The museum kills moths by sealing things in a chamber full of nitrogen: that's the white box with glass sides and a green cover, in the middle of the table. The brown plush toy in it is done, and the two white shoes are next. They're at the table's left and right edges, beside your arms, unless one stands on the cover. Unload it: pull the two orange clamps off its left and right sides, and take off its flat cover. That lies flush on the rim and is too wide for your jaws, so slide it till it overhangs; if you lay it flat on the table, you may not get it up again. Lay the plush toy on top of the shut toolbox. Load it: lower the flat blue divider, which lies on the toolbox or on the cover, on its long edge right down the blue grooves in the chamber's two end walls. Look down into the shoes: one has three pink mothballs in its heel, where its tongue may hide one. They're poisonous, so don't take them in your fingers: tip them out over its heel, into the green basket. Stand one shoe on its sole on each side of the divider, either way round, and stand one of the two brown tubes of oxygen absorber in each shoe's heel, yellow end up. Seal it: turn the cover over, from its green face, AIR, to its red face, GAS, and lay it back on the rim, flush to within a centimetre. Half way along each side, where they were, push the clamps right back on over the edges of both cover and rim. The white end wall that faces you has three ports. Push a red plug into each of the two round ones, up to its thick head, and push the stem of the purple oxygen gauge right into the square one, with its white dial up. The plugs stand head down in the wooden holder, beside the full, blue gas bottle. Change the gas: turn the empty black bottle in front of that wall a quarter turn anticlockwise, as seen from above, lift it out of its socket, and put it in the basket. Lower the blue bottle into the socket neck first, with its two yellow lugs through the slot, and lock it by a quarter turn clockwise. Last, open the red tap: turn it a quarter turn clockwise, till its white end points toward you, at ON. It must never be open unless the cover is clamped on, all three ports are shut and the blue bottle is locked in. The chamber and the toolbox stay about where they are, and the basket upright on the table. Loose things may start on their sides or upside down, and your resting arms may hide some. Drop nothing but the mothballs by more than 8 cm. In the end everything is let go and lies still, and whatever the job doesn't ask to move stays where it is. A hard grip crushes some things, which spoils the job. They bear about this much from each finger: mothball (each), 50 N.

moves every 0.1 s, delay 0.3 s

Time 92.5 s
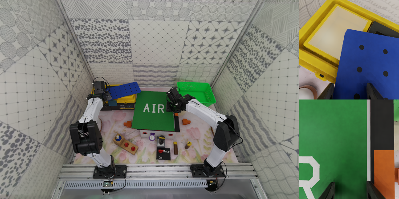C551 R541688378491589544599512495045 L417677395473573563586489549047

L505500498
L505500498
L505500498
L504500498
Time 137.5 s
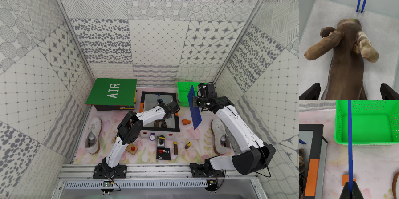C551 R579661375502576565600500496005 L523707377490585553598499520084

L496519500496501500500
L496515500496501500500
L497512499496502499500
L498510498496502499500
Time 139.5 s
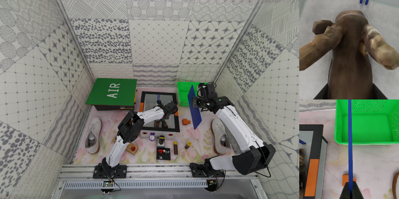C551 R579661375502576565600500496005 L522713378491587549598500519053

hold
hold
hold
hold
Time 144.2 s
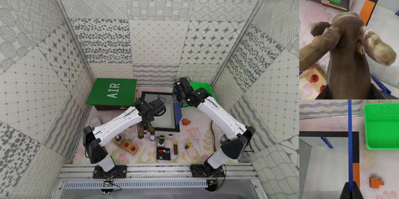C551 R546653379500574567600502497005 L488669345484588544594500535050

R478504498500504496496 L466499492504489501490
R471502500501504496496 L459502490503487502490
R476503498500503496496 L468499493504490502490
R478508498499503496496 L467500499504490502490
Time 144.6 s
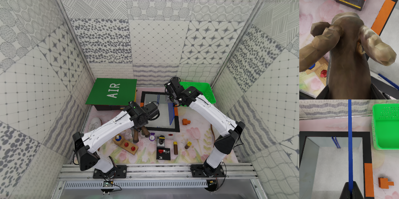C551 R537653379499574567600503498005 L480668339482588543591499541050

R479511498499504496496 L464504505503489502490
R472511499500503496496 L457507507503487503490
R478511497500503496496 L470503507504491502490
R491510495500503495496 L474503512504494502490
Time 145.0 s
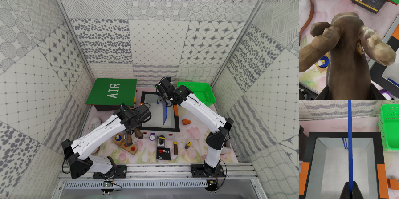C551 R525653380500573568600503497005 L467670336476588540585499553050

R504505496500503495496 L472505519503495502490
R508501497501503495496 L464508524503493502490
R507501497501503495496 L475505520503496502490
R507501497500502496496 L480505523503499501490
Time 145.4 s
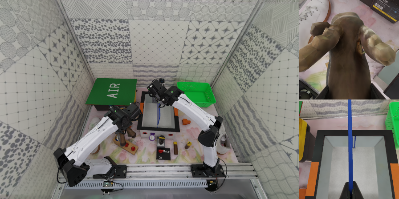C551 R518656380500574568600503497005 L454672337470588537578500563050

R505501497500502496496 L480507528503500500490
R502501497 L472510533503498500490
R500501498 L481507528
L485510532503502500490
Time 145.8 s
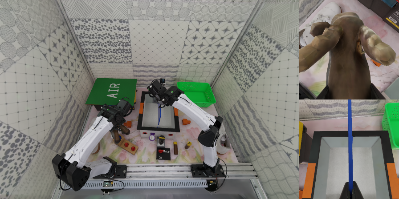C551 R520656380503573568600501495005 L444674341466587535573501569050

L484514535502502500490
R499501501 L477520539502500500490
L484515533
L494522530504503500490
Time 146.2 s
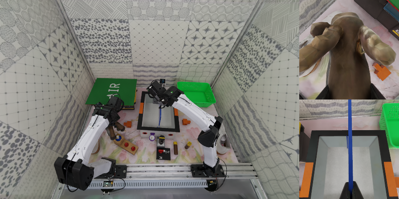C551 R520656379505573568600499494005 L435677347464587534570501572050

L499529528504503500490
L499537526503502500490
L500541527504501500490
L501540527505501500490
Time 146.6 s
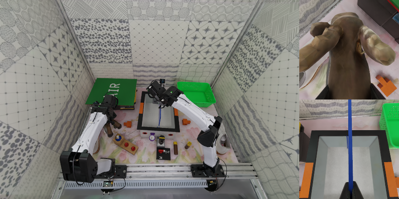C551 R520656379505573568600499494005 L429682351464587532568502573050

L502539527506501499490
L502535527507501499490
L502530526507501499490
L502528523507500499490
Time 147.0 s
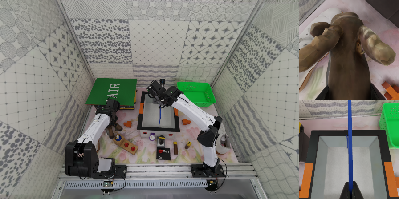C551 R520656379505573568600499494005 L429698354464588530569504572049

L502527518504499499490
L502522514503499499490
L502518511
L501517509
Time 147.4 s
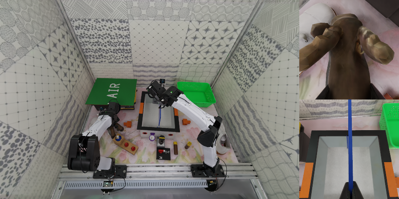C551 R520656379505573568600499494005 L429706358464587534570501571049

L500516508
L500515508
L500515508
L500515508
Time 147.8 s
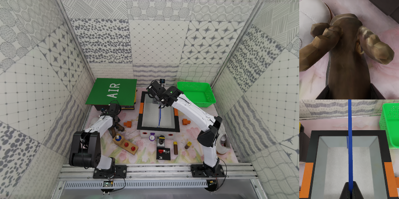C551 R520656379505573568600499494005 L429710360465587535570500571049

L500513507
L500510507
L500508506
L500507505
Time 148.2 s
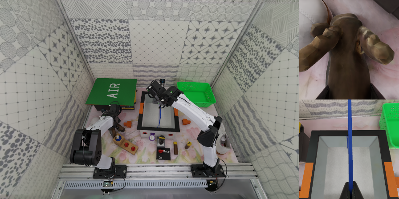C551 R520656379505573568600499494005 L429713360465587535570500571049

L500507505
L500507505
L500506504
L501504501
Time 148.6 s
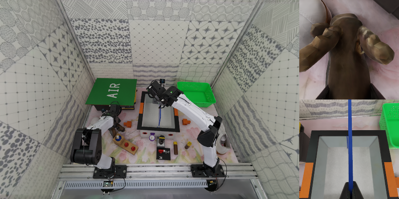C551 R520656379505573568600499494005 L429713361465587535570499571049

L501504499
L501503498
L501503498
L501502498
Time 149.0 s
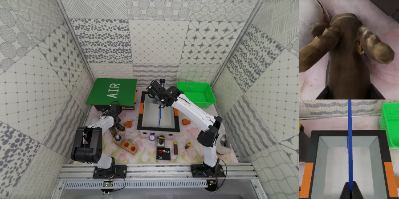C551 R520656379505573568600499494005 L429714362464586536570499571049

L501502497
L501502497
L501502497
L501502497
L501502497
L500502497
L500501497
L500501498
L500501498
hold
R498503501500499501496
R496505502501500502496
R496505502
R498507501
R499507500
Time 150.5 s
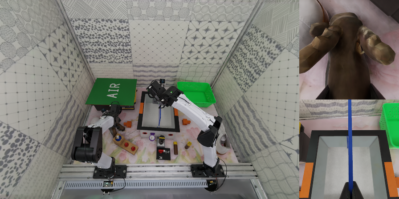C551 R519656379504573568600500494005 L429714362464586537570498572049

R500507500
R500504499
R500500498
R501499497
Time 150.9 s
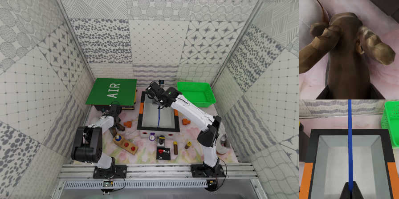C551 R519660380505574568600498495005 L429714362464586537570498572049

R502498494502500503496
R502496492502500503496
R501493491502500504496
R501491490503500504496
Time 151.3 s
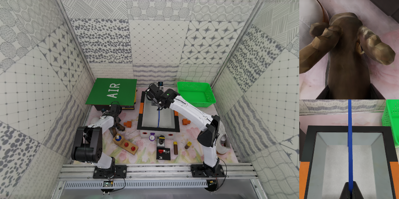C551 R519664380506574567600496495005 L429714362464586537570498572049

R501492491502500504496
R501493491502499504496
R501496492500499503496
R501498493498499503496
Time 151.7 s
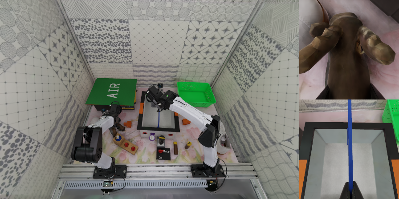C551 R519666379506574567600497494005 L429714362464586537570498572049

R501499495497499503496
R501501496496499503496
R500501496496499503496
R500503497497499503496
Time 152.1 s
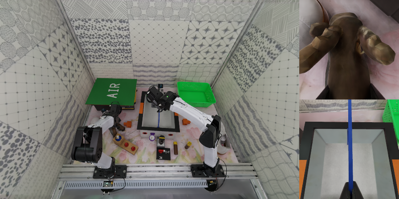C551 R519667379506574567600497494005 L429714362464586537570498572049

R499505497497499503496
R499506498497499503496
R499508498497499503496
R498511499497499503496
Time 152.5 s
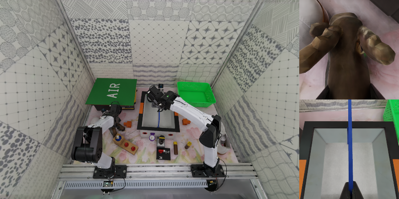C551 R519667379505575566600498494005 L429714362464586537570498572049

R498512499497499502496
R498512499497499502496
R498513499498499502496
R498513499498499502496
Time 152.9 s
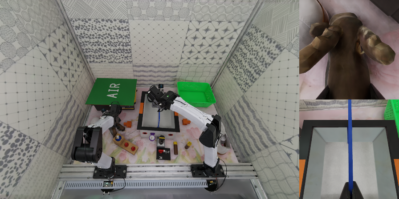C551 R519669380505576565600499494005 L429714362464586537570498572049

R497513499
R498511499
R498510499
R498511499
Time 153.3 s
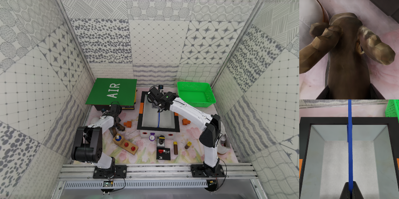C551 R519672380505577564600498494005 L429714362464586537570498572048

R498510499500500503496
R498509499500500503496
R498508499500500503496
R498507498501500504496
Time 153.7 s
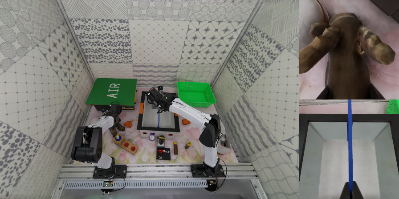C551 R519675380505577564600498494005 L429714362464586537570498572048

R498507498501500504496
R498507498501500504496
R498505498501499504496
R498506498500499504496
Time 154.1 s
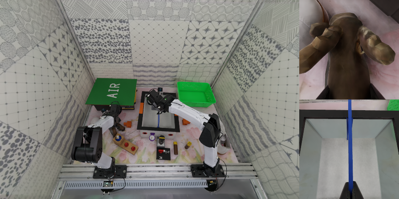C551 R519678380506577564600497494005 L429714362464586537570498572048

R498506498500499504496
R498506498500499504496
R498506498500499504496
R498507498500499504496
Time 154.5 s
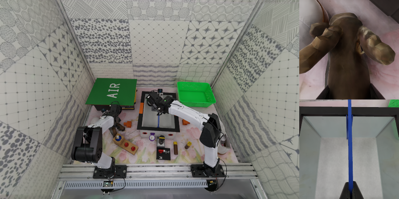C551 R519680380506577564600497494005 L429714363464586537570498572048

R498507498500499503496
R498507498500499503496
R498508498500499503496
R498510498500499503496
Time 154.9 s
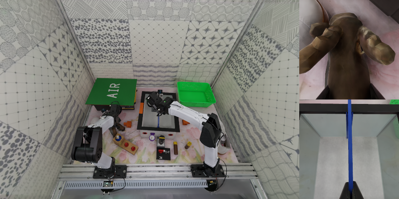C551 R519683380506577564600498494005 L429714363464586537570498572048

R498510498500499503496
R498510498500499503496
R498511498500499503496
R498510498500499503496
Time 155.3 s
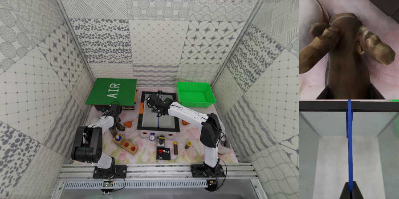C551 R519685380506576564600498494005 L429714363464586537570498572048

R498510498500499503496
R498510498500499503496
R498510498500499503496
R498509498500499503496
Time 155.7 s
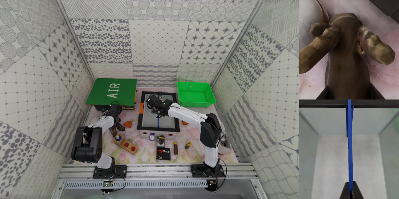C551 R519688380505576564600498494005 L429714363464586537570498572048

R498508499
R498507500
R498508500
R498510500
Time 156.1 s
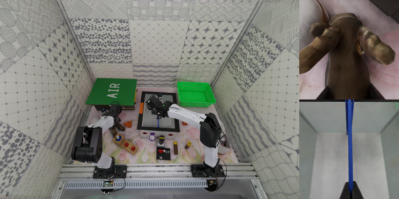C551 R519691380505577564600498494005 L429714363464586537570498572048

R498510500
R498510499
R499511499499500502496
R500512498
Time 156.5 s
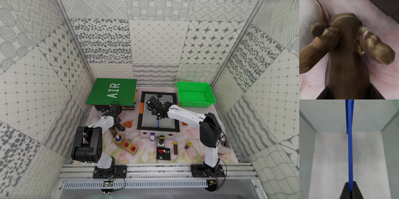C551 R519693380505577564600499494005 L429714363464586537570498572048

R500511498499499501496
R500510498
R500508498
R500507498
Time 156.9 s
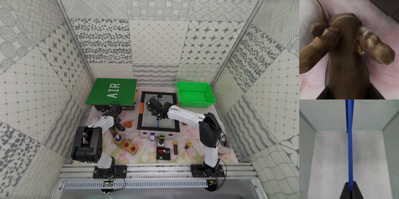C551 R519694380504576564600499494005 L429714363464586537570498572048

R500507498
R500507498
R500506498
R500506498
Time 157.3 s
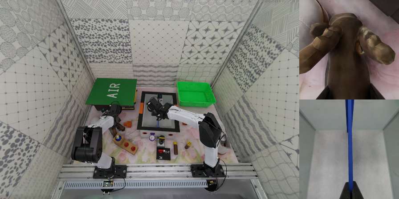C551 R519695380504576564600499494005 L429714363464586537570498572048

R500506498
R500506498499500500540 L501501499499500500538
R500506498499500500540 L501501498499500500538
R501506498498500500540 L500500499499500500530
R502505497498500499540 L499493508505500501500
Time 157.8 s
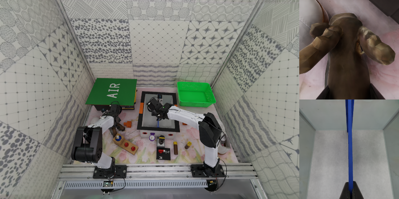C551 R519695380504576564600500494011 L429714362465586537570498572051

R502504498498500499540 L498490512507500501500
R503503498499500499522 L499490512507500501500
R503502499499500499506 L498491511506499501500
R502502499 L499492509505500501500
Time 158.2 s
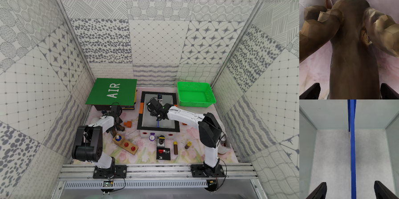C551 R519695380503577564600501495085 L429717359465589531570503571085

L498492507504499501500
L498493505503499501500
L498494504
L498496503
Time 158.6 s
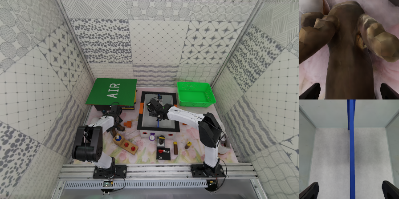C551 R519696379503577564600500495090 L430716361466588533570500572085

R501480500 L505480496
R501461499 L513465489
R512457493 L512456482500501500500
R525461486 L508458476497502500500
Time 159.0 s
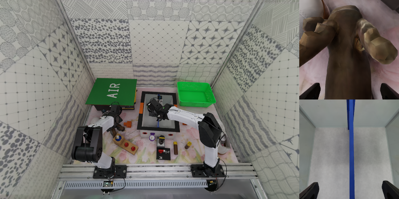C551 R520696379504578563600499495090 L429715361465587534570500572085

R537472478 L502470471493502500500
R542477477 L492478467488506499500
R542480480500500501500 L484481466486511499500
R541484479 L480480466486515497500
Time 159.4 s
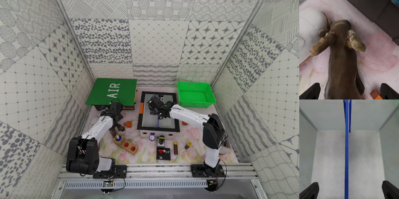C551 R524688375504578562600499495090 L433698359466585541571495570085

R528487486 L489488474488514497500
R528488485500500501500 L493491475488517496500
R530489484499500502500 L493493475487519495500
R539491480498500501500 L487489472487520494500
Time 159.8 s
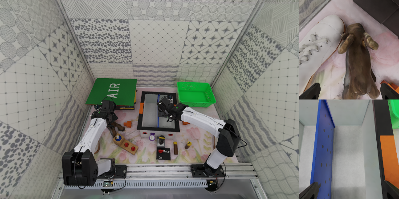C551 R537684369505579561600499494090 L424689351467587537574499567085

R531489484 L494490479490516494500
R529488484498500502500 L497492480490519494500
R531491483497499502500 L496494478489520493500
R539494478495500501500 L489491474489521493500
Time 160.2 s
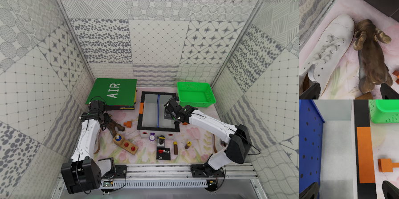C551 R547683364505580559600499492090 L418684344472590533581503559085

R530494482497499501500 L495493481491517493500
R528493482496499501500 L498495482491519493500
R530495481495499501500 L497497481490521491500
R539497477493500500500 L491495477489521491500
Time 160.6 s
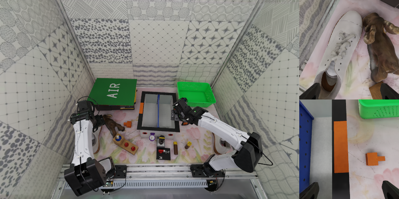C551 R558681360505582556599501490090 L411680337477593529587506549085

R529496480495499501500 L496498483492517492500
R528496479495498501500 L499501484492519491500
R530498479494498501500 L497504482492520490500
R538498476493499501500 L490502479491520489500
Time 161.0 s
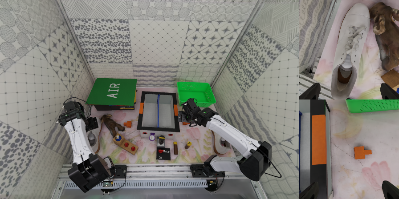C551 R566680356506585552599501488090 L406677332482595525592507539085

R527497480495498501500 L495503486494517491500
R525497479495497501500 L506503495497514491500
R528499478493496500500 L512504500499510492500
R537499476492498501500 L512504503500507492500
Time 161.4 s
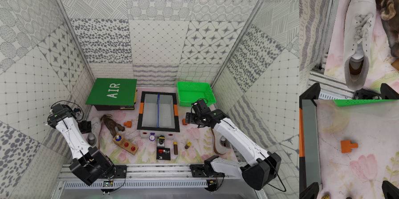C551 R579679350506588547599501484090 L399676324489598517596507526085

R526499480495497501500 L510503504501505493500
R523498479495495501500 L509503504501504493500
R524499478494495501500 L508503504501502494500
R534499476493497501500 L505502503501501496500
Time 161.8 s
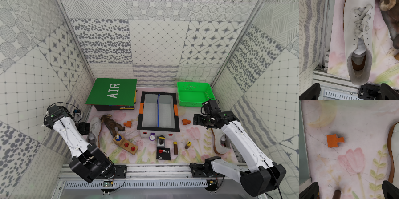C551 R590678345507591541598501480090 L401676324492598517598505518085

R523498481495496501500 L503501501
R521495482496494501500
R523493482496493502500
R533491480496496502500
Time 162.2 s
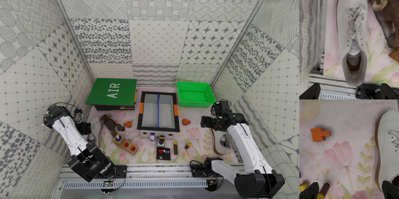C551 R601679339508594534597499477090 L403677325497598518599500516085

R522491486498495501500
R519493487497493501500
R522494486496492502500
R530493484496495502500
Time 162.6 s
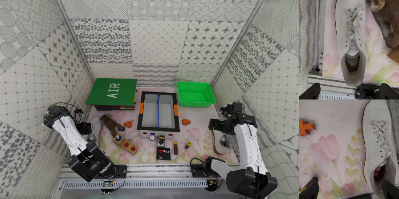C551 R610678334508596528597499475090 L403677325497598518599500516085

R522493488497494501500
R515494491498493501500
R513493492499494501500
R515493492499496501500
